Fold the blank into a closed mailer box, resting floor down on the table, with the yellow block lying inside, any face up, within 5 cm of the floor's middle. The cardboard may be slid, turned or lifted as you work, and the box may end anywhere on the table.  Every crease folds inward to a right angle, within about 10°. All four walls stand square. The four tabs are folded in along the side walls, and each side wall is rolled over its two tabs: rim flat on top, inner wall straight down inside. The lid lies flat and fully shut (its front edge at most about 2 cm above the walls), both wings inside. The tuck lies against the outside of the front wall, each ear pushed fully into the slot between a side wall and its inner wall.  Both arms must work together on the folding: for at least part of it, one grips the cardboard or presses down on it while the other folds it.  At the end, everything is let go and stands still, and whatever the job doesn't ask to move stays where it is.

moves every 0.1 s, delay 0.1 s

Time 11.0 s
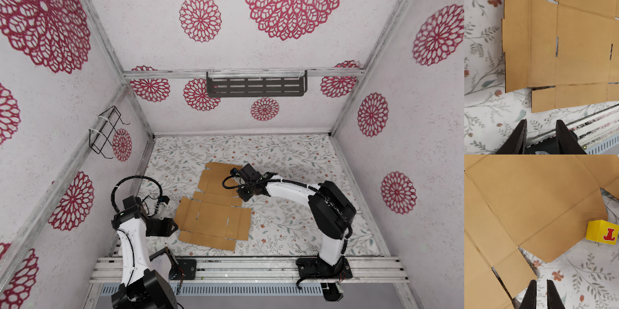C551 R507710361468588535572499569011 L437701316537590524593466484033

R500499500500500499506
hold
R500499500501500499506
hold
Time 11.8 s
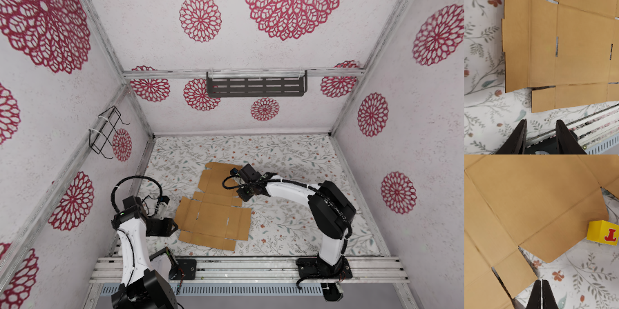C551 R507710361468588534572499569003 L437701316537590524593466484033

R501499500501500499506
hold
R501499501500500500506
hold
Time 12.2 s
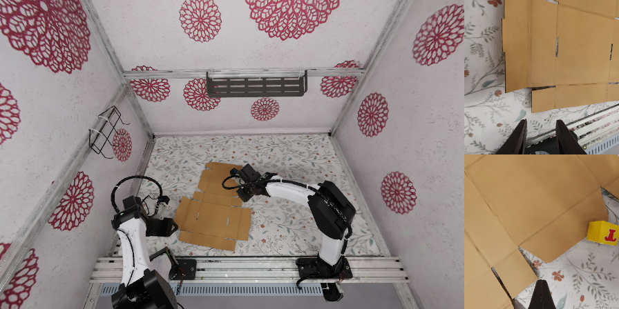C551 R507710361469588535572498569000 L437701316537590524593466484033

R501498504500501500500
R502497512498504498500
R504495523496509497500
R507493535493513495500
R515491542492517494500
R524493542490519492500
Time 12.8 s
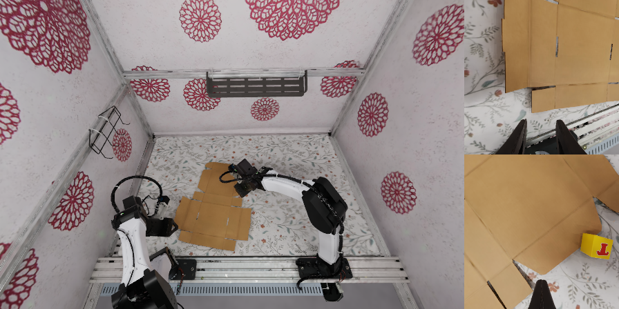C551 R505709368472590534576499565000 L437701316537590524593466484033

R528497533489518491500
R528500523489516491500
R524502511490512492500
R519502502492508494500
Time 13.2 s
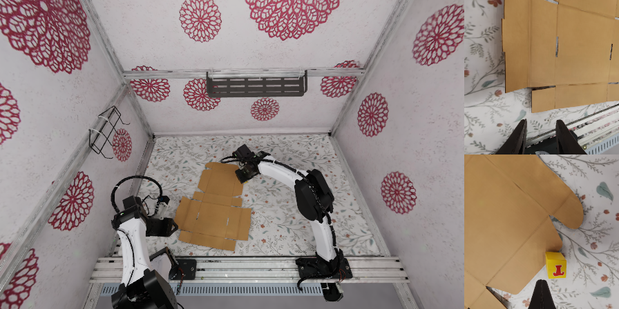C551 R510707381482593532586499551000 L437701316537590524593466484033

R514501497495504496500
R510499497496503497500
R508498500498502498500
R507497501498502499500
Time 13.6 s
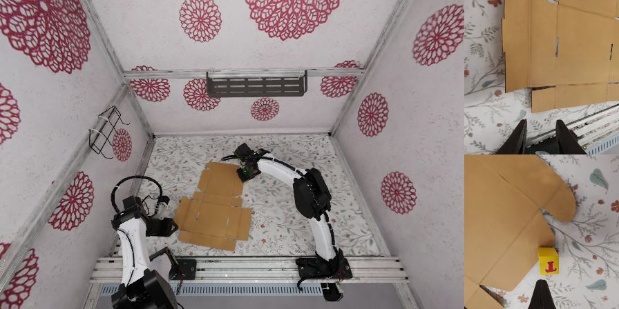C551 R512708381486595528587498548000 L437701316537590524593466484033

R507497502
R506497502
R506497502
R506497502
R506497502
R506497502
R505497502
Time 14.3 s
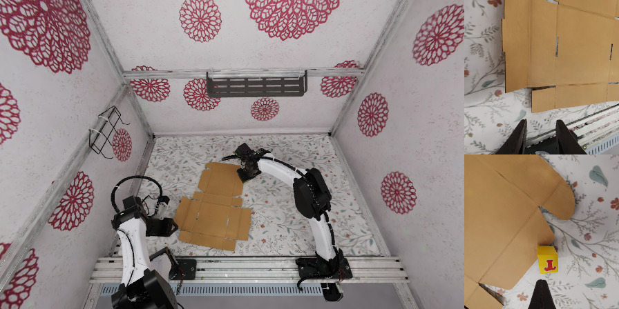C551 R513708381487595527588498548000 L437701316537590524593466484033

R503498501
hold
hold
hold
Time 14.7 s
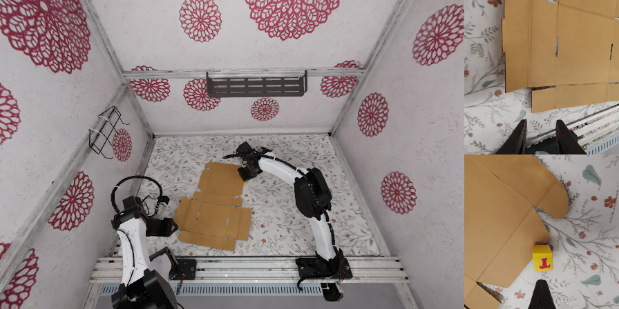C551 R514708381488596527588498547000 L437701316537590524593466484033

hold
hold
R498502501501498500540
R498503502501495500540
R498505502500493500533
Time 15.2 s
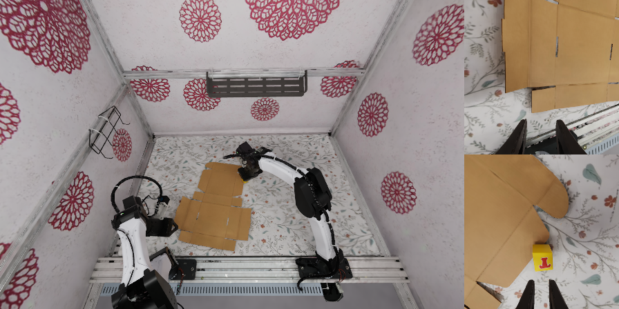C551 R514708381488596527588498547027 L437701316537590524593466484033

R497506503501491500511
R498514506501492500506
R497519507501494501500
R497523507501496501500
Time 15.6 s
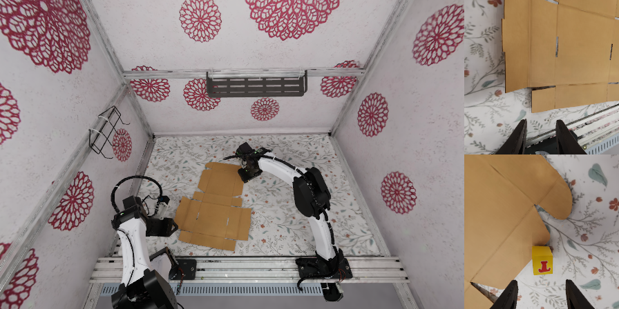C551 R514710382488596526586497551049 L437701316537590524593466484033

R498520504501497501500
R498518502
R498516502
R498515502
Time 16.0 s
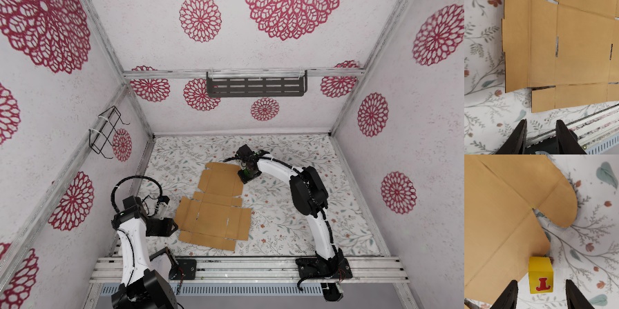C551 R514715383487596526585497552049 L437701316537590524593466484033

R499514500
R500514500
R500514500
R500515500
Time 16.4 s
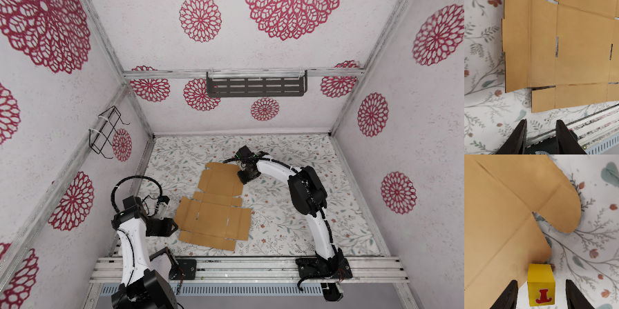C551 R513717384486595527585497552049 L437701316537590524593466484033

R500516499
R500513499
R500510499
R501508498
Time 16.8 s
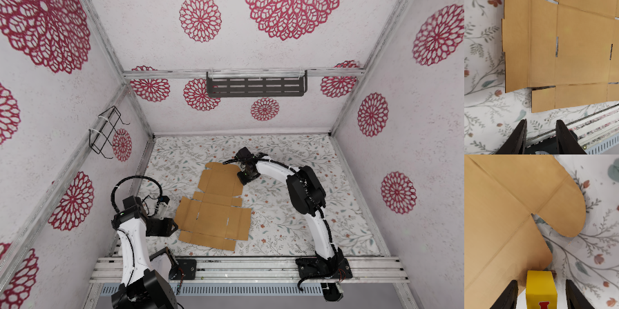C551 R513720384486595527585497552049 L437701316537590524593466484033

R501507498500498500495
R501507498499498500495
R501506498499498500492
R501506498499498500492
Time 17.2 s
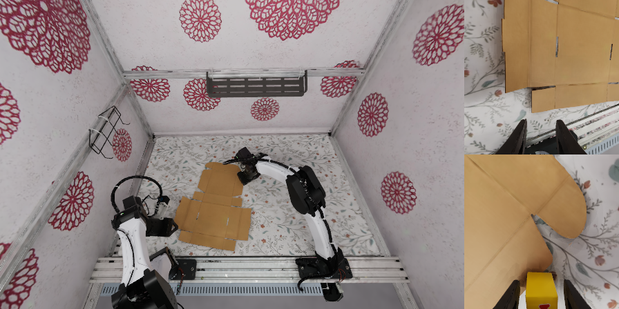C551 R513720385486595527585498552044 L437701316537590524593466484033

R501505498500498500492
R501505498500498500492
R501505498500498500492
R501504498500498500492
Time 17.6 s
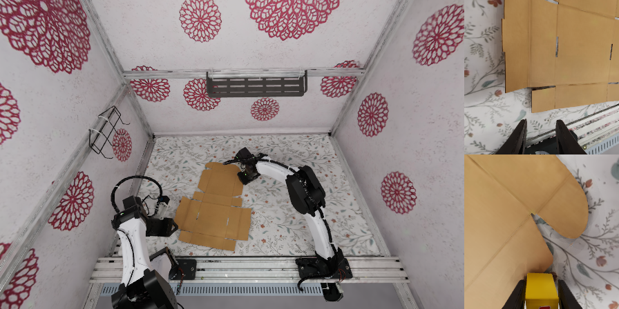C551 R513721384486595527585498553032 L437701316537590524593466484033

R501504498500499500492
R501504498500499500492
R501504498500499500492
R501503498500499500495
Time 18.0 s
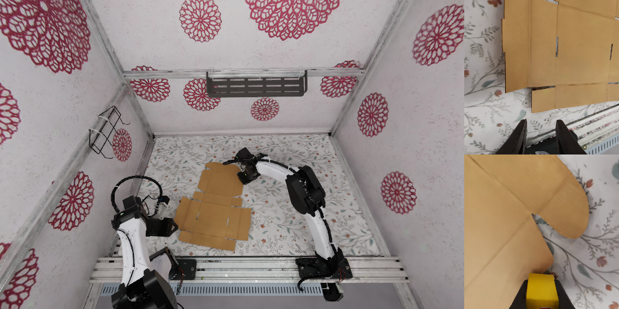C551 R513721384486595527585498553024 L437701316537590524593466484033

R501504498500499500495
R501504498500499500506
R501504498
R501504498
R501504498
R501504498
R501503498
R501503498
R501503498
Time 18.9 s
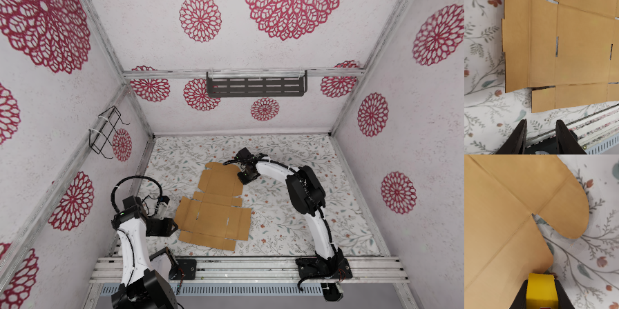C551 R513721384486595527585498553024 L437701316537590524593466484033

R501503498
R501503498
R501503498
R501503498
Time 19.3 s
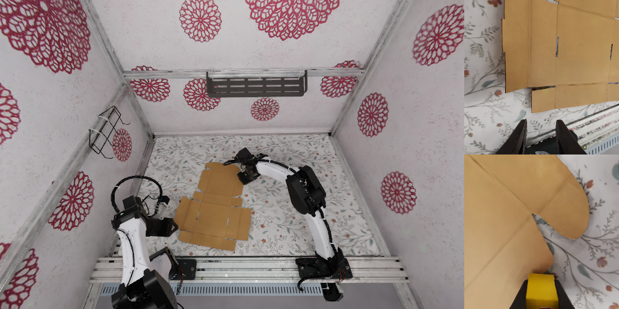C551 R513721384486595527584498553024 L437701316537590524593466484033

R501503498
R501497498
R501491498
R498484495499498499500
R496477492499497499500
R490473485499494499500
R483468481500491501500
R475468474501487502500
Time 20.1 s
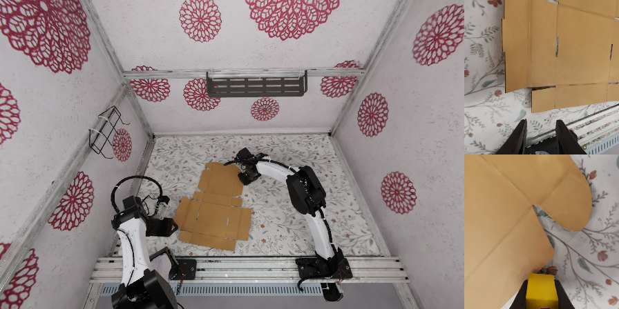C551 R514721382487596524583497555024 L437701316537590524593466484033

R467466468502484503500
R464467464503482503500
R465472461502481503500
R473477467502484502500
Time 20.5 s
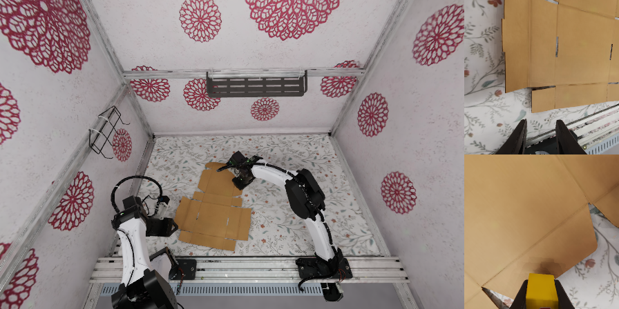C551 R505717373483596522574498567024 L437701316537590524593466484033

R475480467501485502500
R474481466501484502500
R474479468502485502500
R470478465502484503500
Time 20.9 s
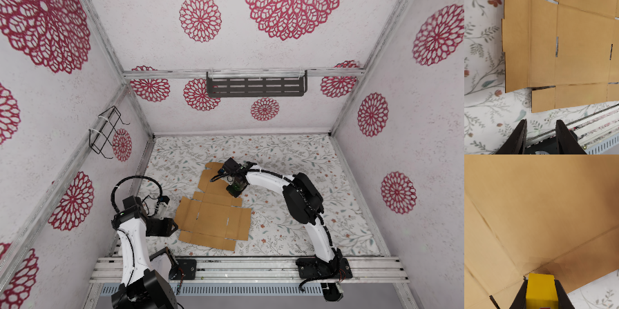C551 R497717364481596518562498578024 L437701316537590524593466484033

R469478463502483503500
R472478466502484503500
R472478465501484503500
R471478465501483503500
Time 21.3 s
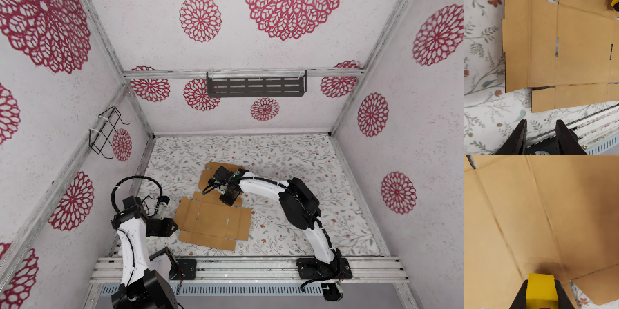C551 R488717353478596515549498587024 L437701316537590524593466484033

R474478470501485503500
R473479472501486504500
R475481475501488504500
R477484477501489503500
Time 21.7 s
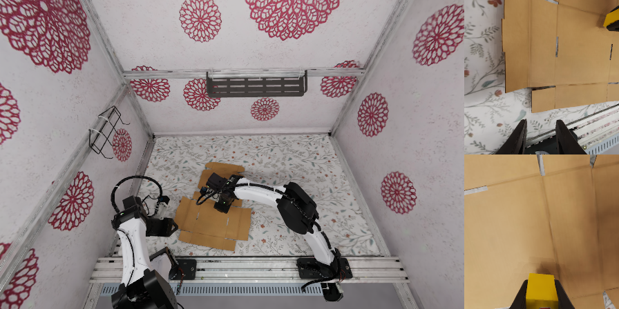C551 R482716344475596511535498594024 L437701316537590524593466484033

R480485480501490502500
R482487483500492502500
R486491486500493501500
R488494487499494501500
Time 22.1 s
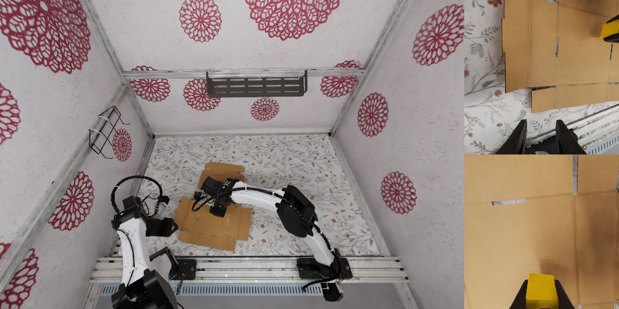C551 R477714339472596510527497596024 L437701316537590524593466484033

R489496487499494500500
R489495487499495500500
R489493489500496501500
R490493489499496501500
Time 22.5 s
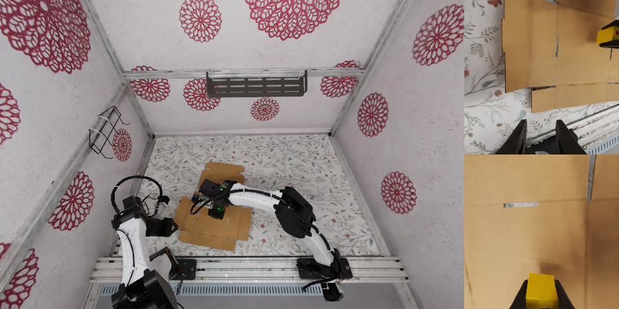C551 R475715337472596509523498597024 L437701316537590524593466484033

R490493490499496501500
R491493491499496501500
R492493493500497501500
R494493493
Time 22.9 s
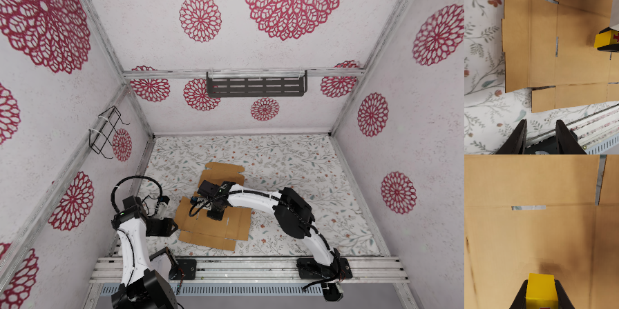C551 R474715335472596508521498598024 L437701316537590524593466484033

R494492494
R494492494
R494492495
R494492495
R494492495
R494492495
R494492495
R495494495
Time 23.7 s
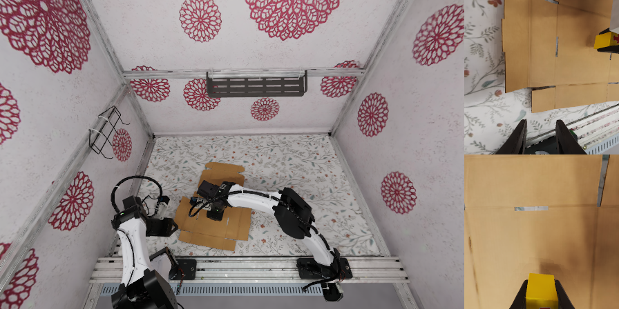C551 R473714335472596508520498598024 L437701316537590524593466484033

R498497496
R500498498
R500498498
R500498498
R499498499
R499498499
R499498499
R499498499
R499498499
R499498499
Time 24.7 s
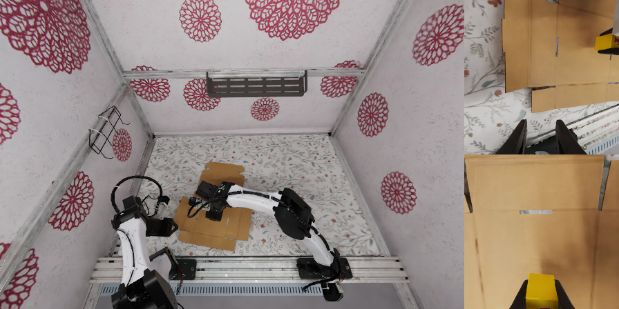C551 R472713334471595508519498598024 L437701316537590524593466484033

R499499499
R498505499499499500500
R498509499499498500500
R498513499
R497512500500497501500
R497512501
R498510500
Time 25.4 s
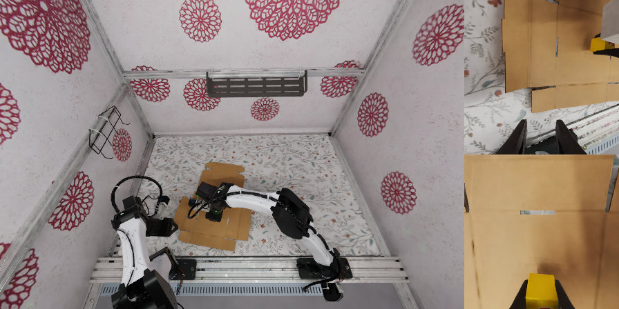C551 R472716334471596507517498598024 L437701316537590524593466484033

R500511500
R500511499
R501512499
R501513499
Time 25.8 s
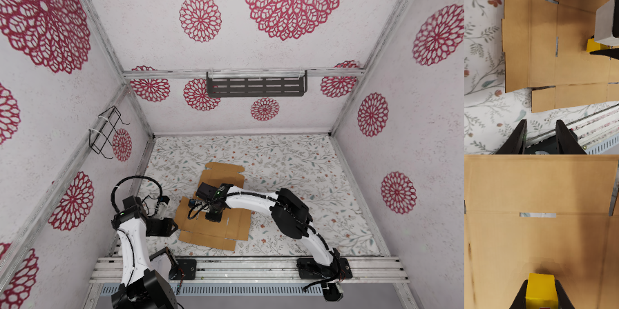C551 R471717334471595507516498599024 L437701316537590524593466484033

R501511499
R501509499
R501507499
R501506499
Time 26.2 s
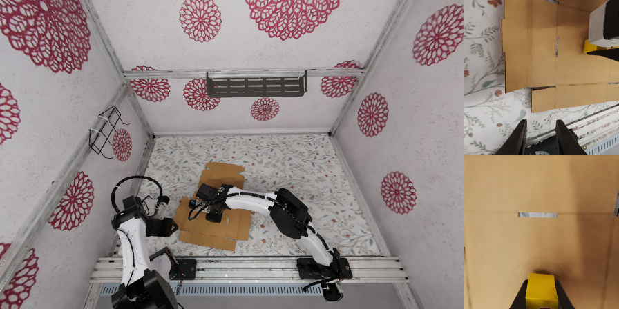C551 R471719334471595507516498599024 L437701316537590524593466484033

R502506499
R502505499
R502505499
R502505499
R502505499
R502505499
R501504499
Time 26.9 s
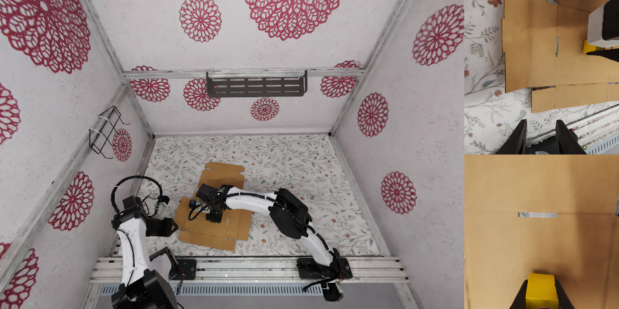C551 R472720334471595507516498599024 L437701316537590524593466484033

R500502499
hold
R500501500500500500516
R500501500500500500516
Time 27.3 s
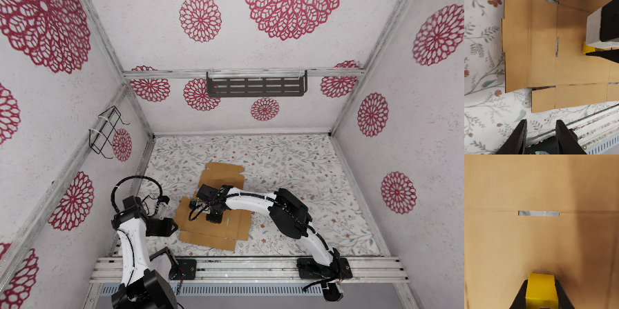C551 R472720334471595506516498599026 L437701316537590524593466484033

R500501500500500500511
hold
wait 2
R512495498501500507500
R520490497502500513500
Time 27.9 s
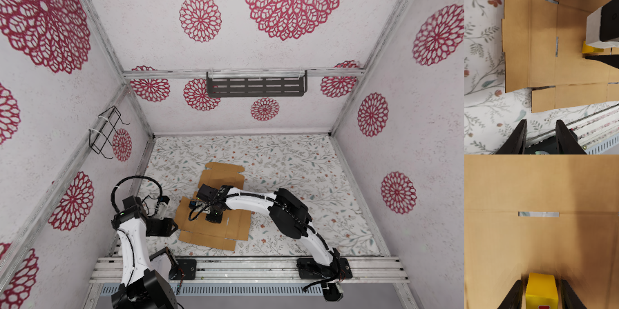C551 R472721334470595507516498599039 L437701316537590524593466484033

R522485496502500514500
R518483500502500516500
R510481504503500520500
R507481505504501518500
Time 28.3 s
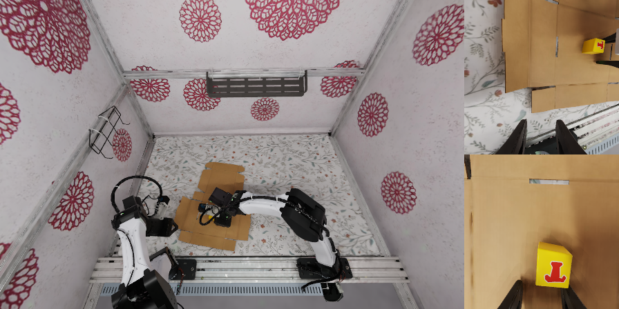C551 R480721330459591507515500599039 L437701316537590524593466484033

R504479505504501517500
R499478506504501517500
R500477505504500516500
R500477506504501516500
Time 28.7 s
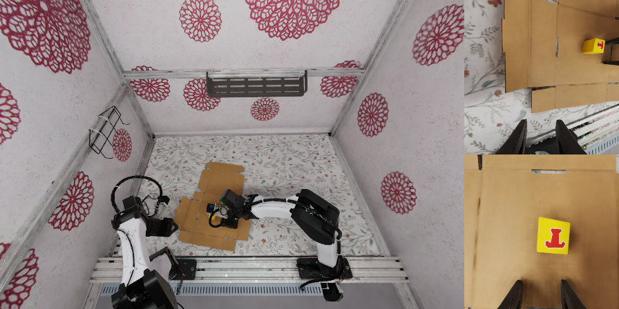C551 R484721329449586508515500599039 L437701316537590524593466484033

R498476506504501514500
R496476506504501516495
R495476507504501518495
R495475507505501519492
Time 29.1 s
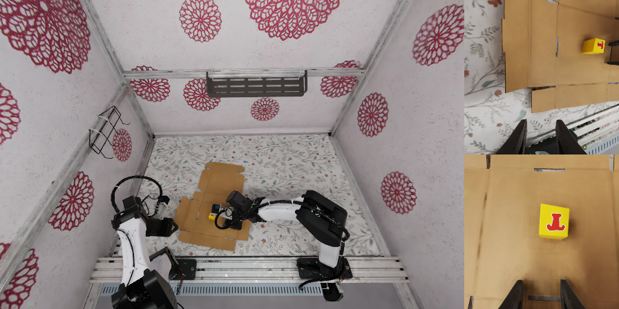C551 R487720329442581509515501599037 L437701316537590524593466484033

R494474507505501520492
R491475507504501516492
R490474508503501513492
R489475508503501510492
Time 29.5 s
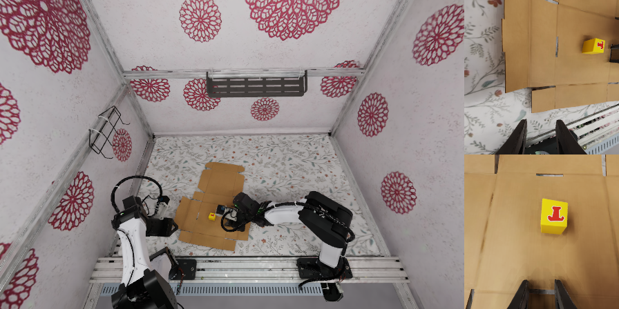C551 R488720328433574510515500599025 L437701316537590524593466484033

R492477508503502509492
R494479507502502507492
R495480507502502506492
R495480507502502506493
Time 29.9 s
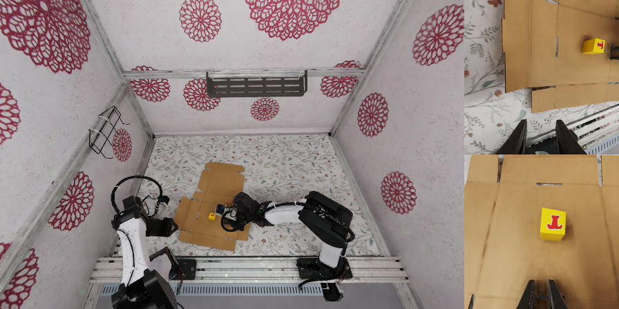C551 R487719329431572510514500599014 L437701316537590524593466484033

R495480507502502506495
R495480507502502506495
R495480507502502506495
R495480507502502506500
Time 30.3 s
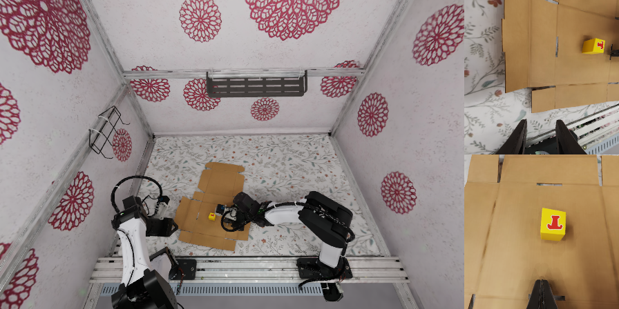C551 R487719329431572510514500599001 L437701316537590524593466484033

R495482506502502505500
R496488504501501504500
R498495502
R499499501
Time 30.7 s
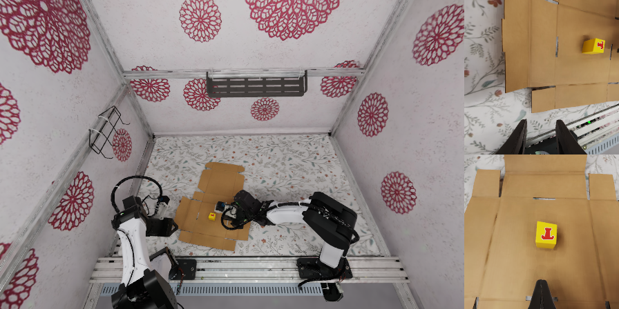C551 R486714330428568512516499599000 L437701316537590524593466484033

hold
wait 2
R499509501 L503515497495502501500
R499517501500502500500 L505528495491505501500
R499519501 L504529494491504502500
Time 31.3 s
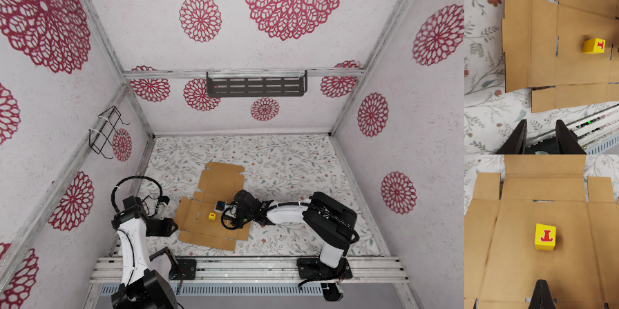C551 R485714331427567513516498599000 L437703316537590523592466484033

R501522500 L502530495490504503500
R501519500 L500527498492503504500
R501516500 L500527498493503504500
R501515500 L500525497494502504500
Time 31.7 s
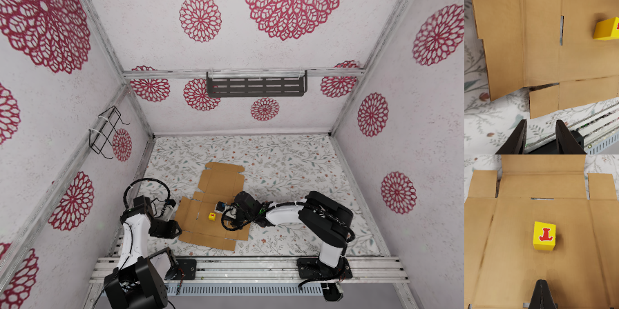C551 R485716331426566513517499599000 L439711314539591511591463482033

R502518499499500497500 L499521498496501504500
R502520499499500497500 L499517499498501503500
R503521498499500496500 L499515499
R503518498499500497500 L499511499
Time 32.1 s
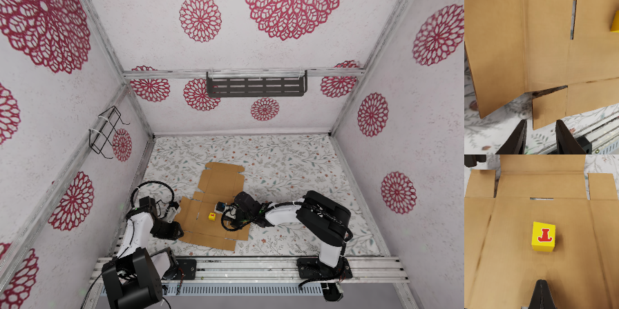C551 R485718331426566513517499599000 L439717314538592507592464482033

R503515498499500497500 L499510498
R502513499 L500511498
R502513499499500497500 L501513496
R503513498499500497500 L501512496
